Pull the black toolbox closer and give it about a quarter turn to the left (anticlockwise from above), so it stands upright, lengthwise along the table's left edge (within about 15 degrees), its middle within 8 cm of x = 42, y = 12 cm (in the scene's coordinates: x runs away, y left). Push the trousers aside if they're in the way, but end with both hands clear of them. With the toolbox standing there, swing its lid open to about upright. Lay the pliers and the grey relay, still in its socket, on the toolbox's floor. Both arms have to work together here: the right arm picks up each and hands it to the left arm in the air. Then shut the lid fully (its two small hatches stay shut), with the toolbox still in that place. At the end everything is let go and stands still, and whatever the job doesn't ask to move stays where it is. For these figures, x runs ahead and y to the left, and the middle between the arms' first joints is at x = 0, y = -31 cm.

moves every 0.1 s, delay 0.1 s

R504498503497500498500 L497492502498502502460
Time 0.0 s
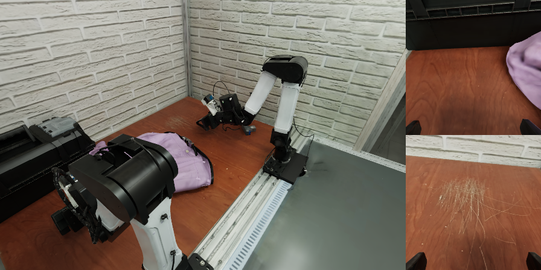C536 R498632470431538562562486578091 L401633347422541547554508584091

R507496505495501495500 L493485504496504504460
R516489512489502489500 L484464510490510509478
R522481518484503486500 L475441516486516514500
R530482520478503480500 L469426520482520518500
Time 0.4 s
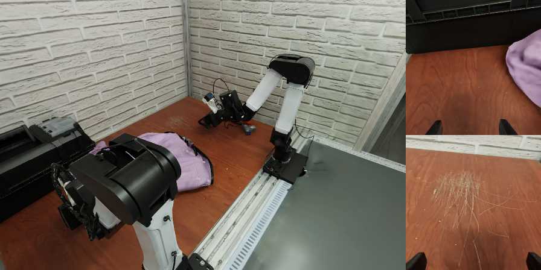C536 R501629473435546561563487577091 L398629349423542547557514581050

R536494515472502475500 L471427521478523518500
R542510508467501470500 L474443521474525516500
R545517503465500468500 L475454521472525515500
R547523502464500468500 L473465523472526515500
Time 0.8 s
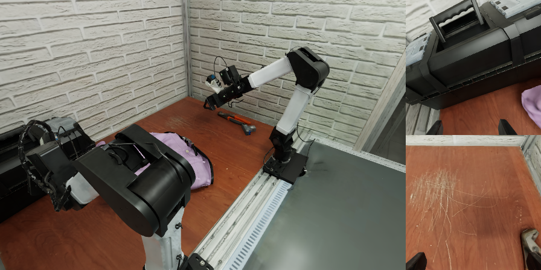C536 R509618485449566555567491574091 L386603355423533555564541565050

R548525501464500469500 L470475526471526515500
R550527500464500470500 L467486527471527515500
R550525501465500472500 L465490528471527516500
R550524500466499473500 L462495529472528517500
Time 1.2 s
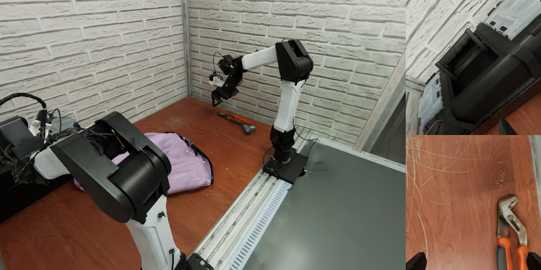C536 R521622493473590533569494572091 L373592363431536563566566535050

R551522498466499473500 L461500530472529517500
R548519493469499475500 L464504529474528516500
R546515491471498476500 L467507527475527515500
R542511487474498479500 L476508521479525512500
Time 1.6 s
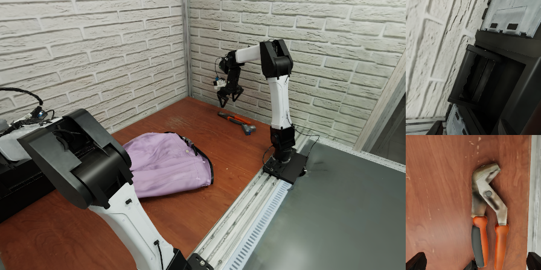C536 R533628500495600507570499571091 L357590373440541569556583500050

R537507486477498481500 L482509517482522509500
R530504485482498485500 L491509510486517505500
R523501485486498488500 L496509507490513503500
R516499486489498492500 L502509503494509500500
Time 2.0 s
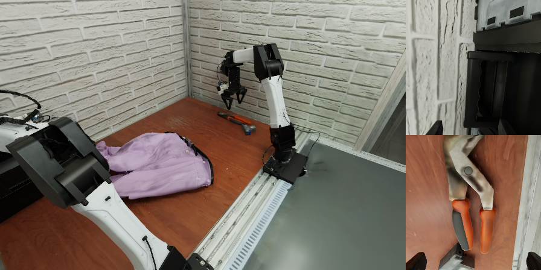C536 R541631501509599490570500571091 L349590378448546572543587476050

R512498488492499494500 L504507501497506498500
R504500494496500499500 L502502500499502499500
R497500500500500502500 L499495500500500501500
R497501500 L498494500
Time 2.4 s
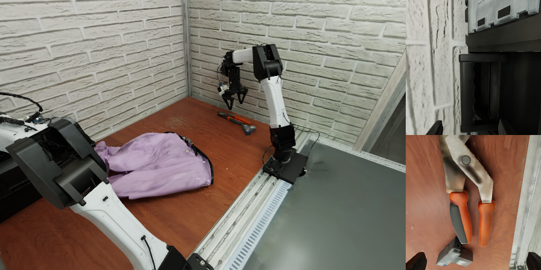C536 R542631501512599488570500572091 L349592379450549572542586471050

L498495500
R500500495 L498495500
R501500493496500500500 L498494500
R502499492496500499500 L498495500
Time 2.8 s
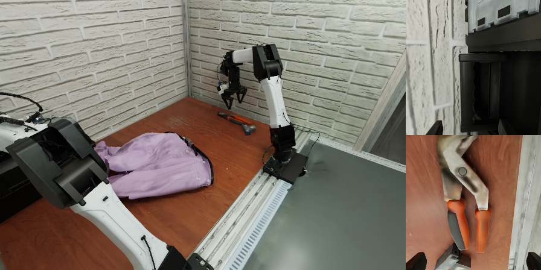C536 R541631503510599491570499572091 L349592379450549572542586471050

R502500491496500499500 L499495500
R502499492496500499500 L498495500
R502499492496500499500 L498495500
R502499492496500499500 L499495501
R502499492496500499500 L499494501
R502499492496500499500 L498494500
R502499492496500499500 L498495500
R502500493497500500500 L499494500
R501500496 L499494501
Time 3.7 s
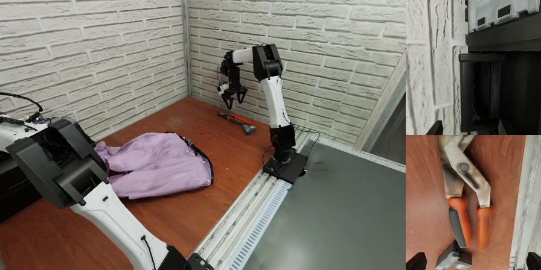C536 R542631501511599489570500572091 L349592379450549572542586471050

R500500498 L499495501
R500500498 L499494501
L499495501
L499494501
R500506498 L494498504501499503500
R500513498499501500500 L489502508502498504500
R500526497499502500500 L481509514503497507500
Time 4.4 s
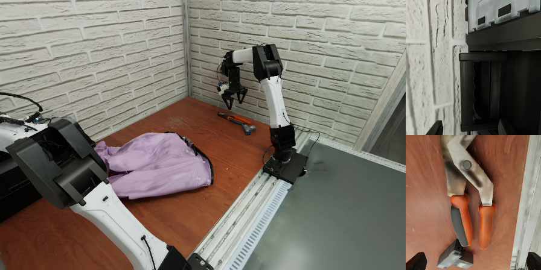C536 R542631501511599488570501571091 L349591378449548571541586471050

R500536497500503500500 L473518519504495509500
R500542498501504500500 L472521523504495507500
R499543501502504501500 L474518526504496506500
R498539505503503501500 L476507525504497505500
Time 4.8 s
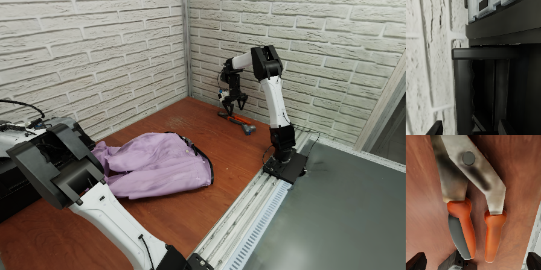C536 R543641498512598485572502570091 L342598383444544570537589473050

R498536505503502501500 L478494522504498505500
R498527505503501501500 L483493518503498502500
R499520504 L488498514
R499513504 L494504510501499497500
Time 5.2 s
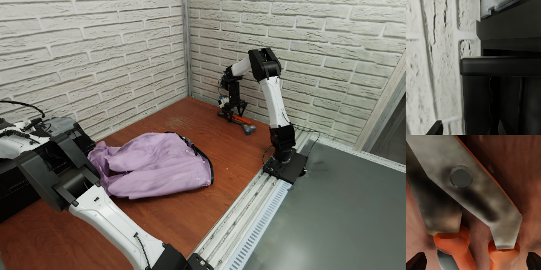C536 R543649498511598486572502569091 L334597389440538570530592477050

R499510502 L498509507500499495500
R500506500 L501509505500500496500
R501503499 L502506504500500496500
R502503498 L502506504501500497500
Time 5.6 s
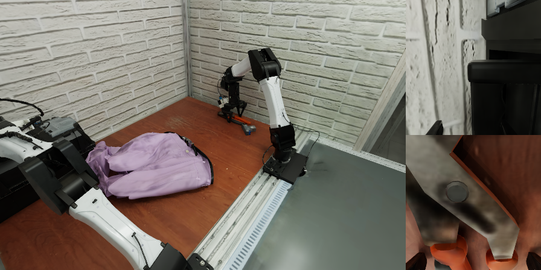C536 R542650499510599488572501569091 L333598391440538570531592476050

R502503498 L502505504501500497500
R501503498 L501505504
R501503498 L501505504
R501503498 L501505504
R501503498 L501505504
R501503498 L501504504
R501503498 L501504504
R501503498 L501505504
R501503499 L501504504
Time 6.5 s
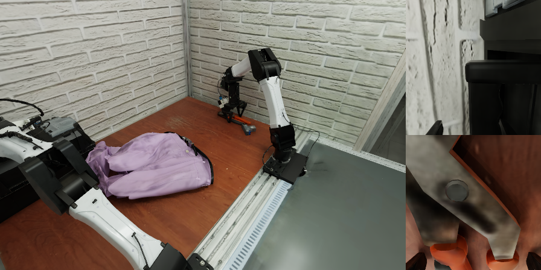C536 R542651499510599488573501569091 L333598390440539570532592476050

L501504504
L501504504
L501504504
L501504504
L501504504
L501504504
L501505504
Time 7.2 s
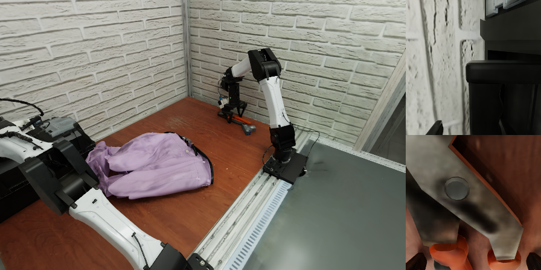C536 R543651498510599488573501569091 L333598391440539570532592477050

L502504503
L501502502
L501502502
L501502502
L501502502
L501501502
L501502502
L501501502
L501501502
L501502501
L501501502
L501501502
R500501499499500500460 L501501502500500499460
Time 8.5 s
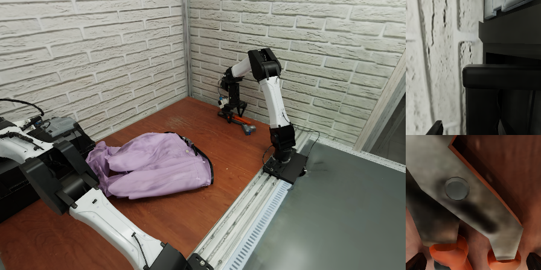C536 R543651498510599488573501569091 L333599391440539570533591477050

R500501499499500500460 L501501502500500499460
R500501499499500500460 L500500502501500500469
R500501500500500500460 L499494502502500502479
R500501500500500500460 L499494503502500502479
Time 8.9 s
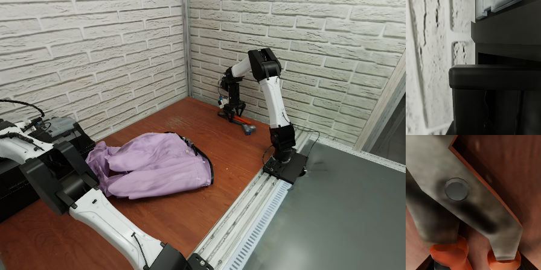C536 R542651498510599488573501569067 L334601391441542569536590476021

R500501500500500500460 L499494502502500502479
L499494502
L499494503
L504494501502498502490
L508494500502497502490
L521495495501492502490
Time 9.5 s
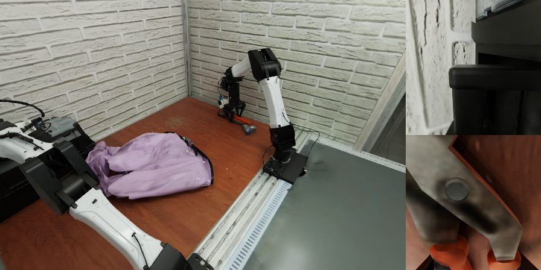C536 R542651498510599488573501569067 L334600391441540570535591477021

L534495491500487500490
L544496487499483499490
L548496486499481498490
L538496490500485499490
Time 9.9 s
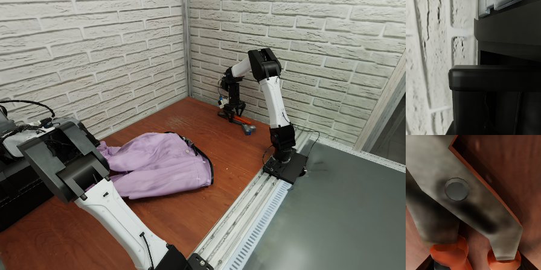C536 R542651498510599488573501569067 L342600387431539561535592482021

L538497487500483499490
L541496484501481499490
L534497487501485498490
L534497483500483497490
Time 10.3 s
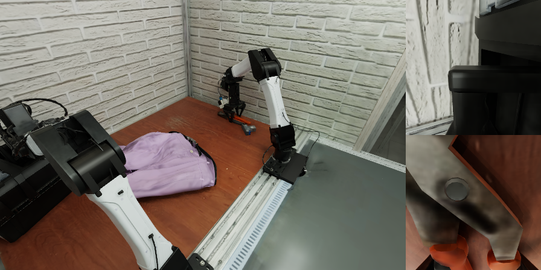C536 R542651498510599488573501569067 L352600382420538546537592488021

L533497478500481498490
L537497468501476498490
L538497461501473498490
L535497457501471498490
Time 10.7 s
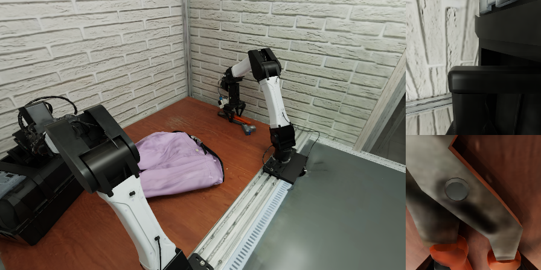C536 R542651498510599488573501569067 L361600377413538532538592494021

L531497452501469498490
L527497447501467499490
L525497441502466499490
L521497435502464500490
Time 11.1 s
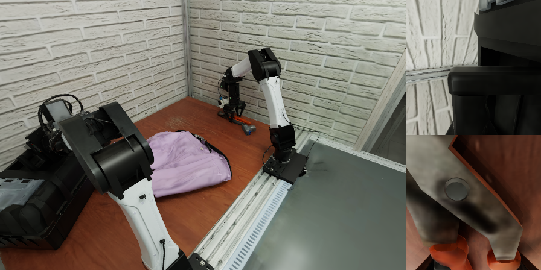C536 R542651498510599488573501569067 L369600371409539513540592501021

L519497432502462501490
L516497429502461501490
L514496426502459502490
L515496428502458503490
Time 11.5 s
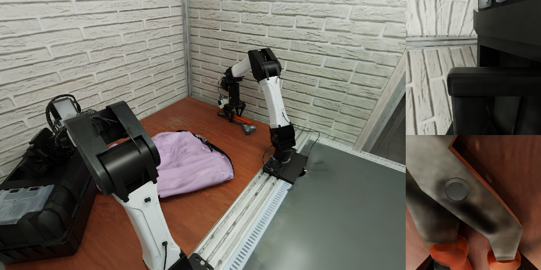C536 R542651498510599488573501569067 L374600361409541492540591509021

L515496431501458504490
L515495436501458505490
L515495442501458506490
L514495448500459507490
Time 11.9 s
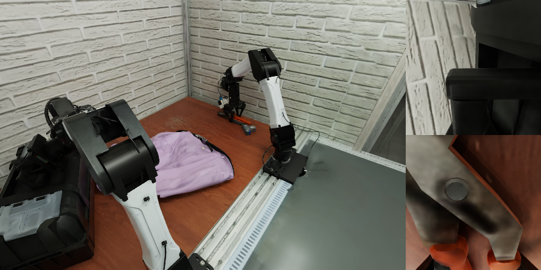C536 R542651498510599488573501569067 L377600349417544466539590520021

L515495452500461508490
L514495460500469509490
L515495463500472509490
L514495466501472508490
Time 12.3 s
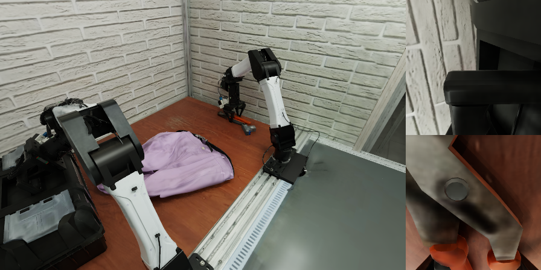C536 R542651498510599488573501569067 L379600341430542442531591527021

L511496472502477508490
L508496479502486508490
L507497485503493507490
L504498492504498506490
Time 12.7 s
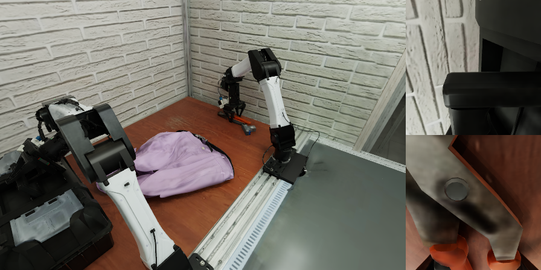C536 R542651498510599488573501569067 L380600338438538431525592529021

L504499496505500505490
L503499498506501504490
L503499498507500504490
L502499498507499503490
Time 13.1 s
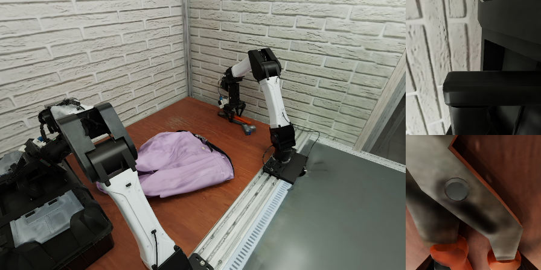C536 R542651498510599488573501569067 L381599338436536432523593527021

L502499498506499503490
L503499498506499503490
L503499498506499503490
L502499497506498503490
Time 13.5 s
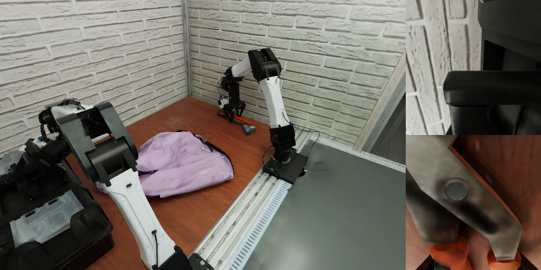C536 R542651498510599488573501569067 L381599338435535432523594527021

L502499497506498503490
L502499497506498503490
L502499497506498503490
L502499497506498503490
L503499498506498503490
L503499498506498503490
L502499498506498502490
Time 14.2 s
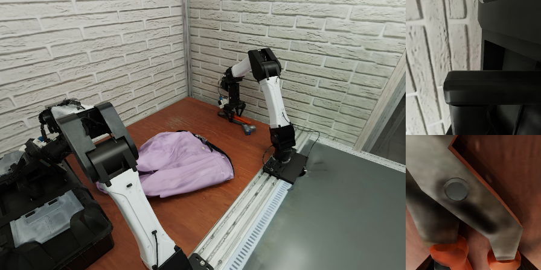C536 R542651498510599488573501569067 L381599337435535433523594527021

L502499498506498502490
L502500499508500502527
L502499499509501501527
L502500501513505499522
L501495501512509497500
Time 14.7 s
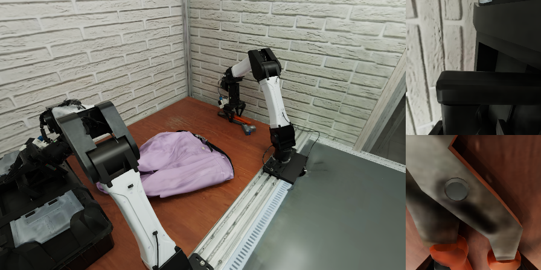C536 R542651498510599488573501569067 L381601338435540436522591535046

L500496502516515493500
L498497505519519491500
L496498508522523490500
L495498513523525490500
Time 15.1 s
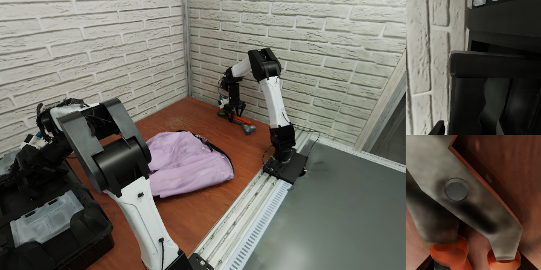C536 R542651498510599488573501569067 L383601338431555453530581550046

L495500515524526490500
L496501517524526489500
L499502517524522487500
L501502518525519484500
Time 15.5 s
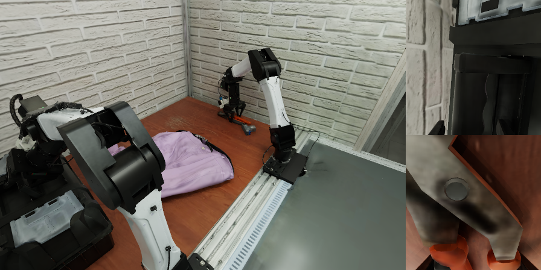C536 R542651498510599488573501569067 L382602339431571484548561563046

L505502517525514481500
L507500517525511478500
L512500518525508475500
L517506520525506472500
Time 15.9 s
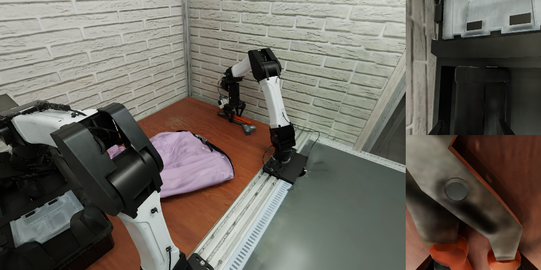C536 R542651498510599488573501569067 L381600342443581511561534571046

L526511524524506469500
L532510527524505468500
L533505527525505469500
L535503527526505468500
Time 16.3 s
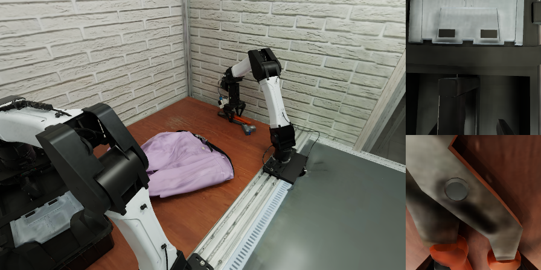C536 R542651498510599488573501569067 L384601348464587534566498575047

L531501523527505468500
L528499520528505469500
L523498515529505469500
L519495513529505470500
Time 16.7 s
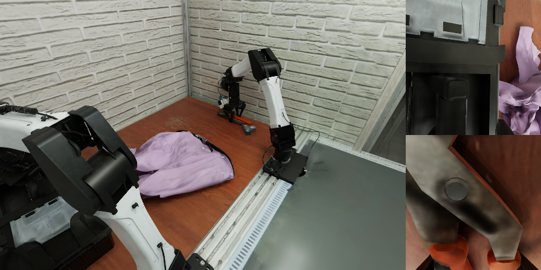C536 R542651498510599488573501569067 L390601353488582556561461569047

L515494512528504473500
L513493511526504476500
L513494509521504481500
L511495508516504485500
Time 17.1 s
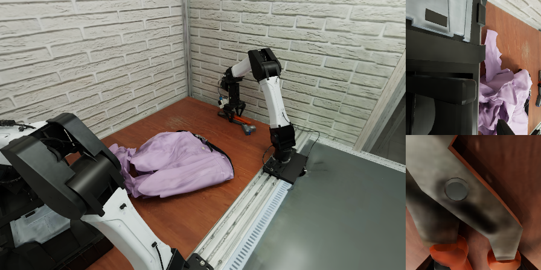C536 R542651498510599488573501569067 L391601355506566575547432556047

L509496506510504490500
L508497504506503494500
L506498501504503496500
L505498500503503497500
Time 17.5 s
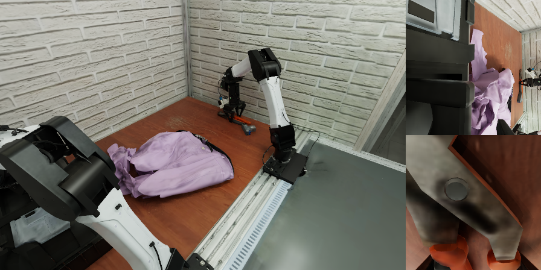C536 R542651498510599488573501569067 L393600357511558581542424549047

L505499500503503497500
L504499500503503498500
L504499500503502498500
L504499500502502498500
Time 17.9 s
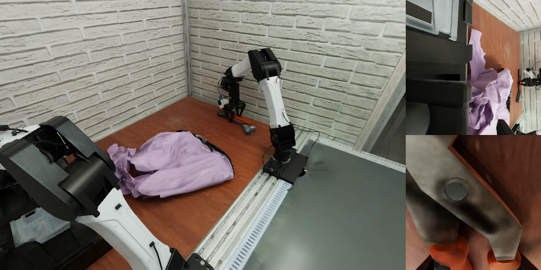C536 R542651498510599488573501569067 L393600357512557581542423548047

L504500500502502498500
L505500499502502497500
L505500499502502497500
L505500499502503497500
L505500499502503498500
L503502498502502498460
L502503498502503498460
L503499499504503498472
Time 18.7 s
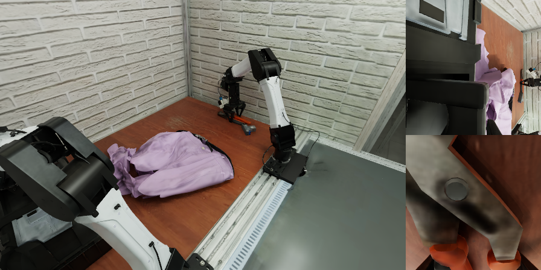C536 R542651498510599488573501569067 L392602356512558580542424549024

L503498498503502498479
L501501493498502501479
L499505488493501504479
L497508482488501506490
L495512477483501509490
L495509477479500512490
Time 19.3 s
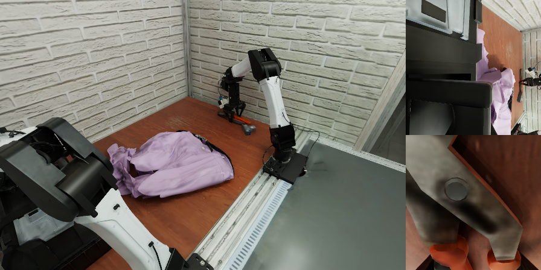C536 R542651498510599488573501569067 L392602356512559580542424549021

L496506477476498514490
L497501479474496515490
L498497481473495517490
L496495480470493520490
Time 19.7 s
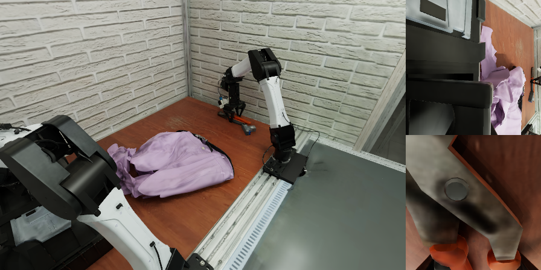C536 R542651498510599488573501569067 L393602356509566575548431555021

L495495479470491520490
L494494479470490520490
L492494477471488520490
L490493476471487520490
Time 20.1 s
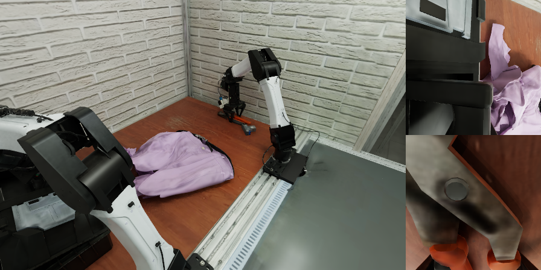C536 R542651498510599488573501569067 L395601360499577564557447563021

L489493475471486521490
L487492474470485522490
L486491472470485523490
L485489471470485524490
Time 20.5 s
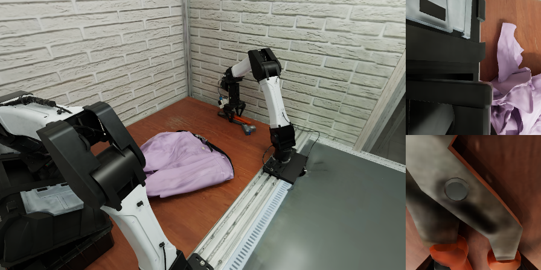C536 R542651498510599488573501569067 L398600364489584554560463571021

L484488469470485525490
L483486469470485526490
L483483470470486528490
L482481470471486528490
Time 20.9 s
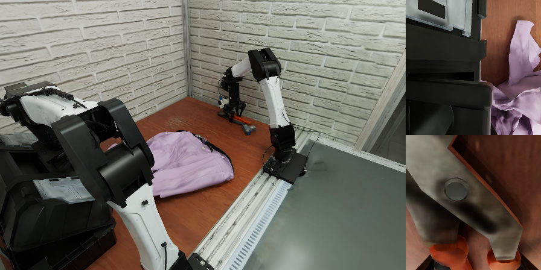C536 R542651498510599488573501569067 L400600367478589540561481577021

L481479470471486529490
L480477471472486530490
L480474472472487530490
L480473476472489531490
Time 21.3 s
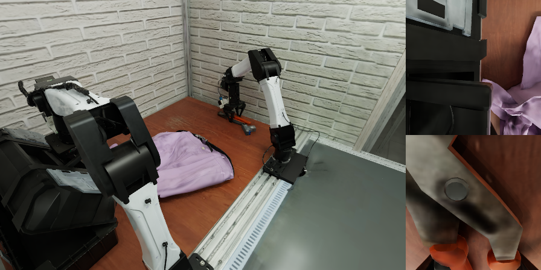C536 R542651498510599488573501569067 L403601369465591524558501581021

L479471478472491532490
L479471481472493533490
L479469483472493534490
L479469484472494534490
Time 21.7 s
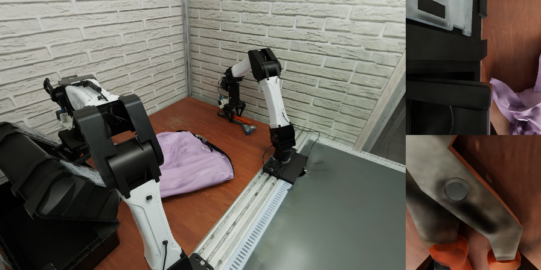C536 R542651498510599488573501569067 L405603371455589509555520581021

L479468485472495535490
L480468487472495535490
L481468488472496535490
L482468489471497536490
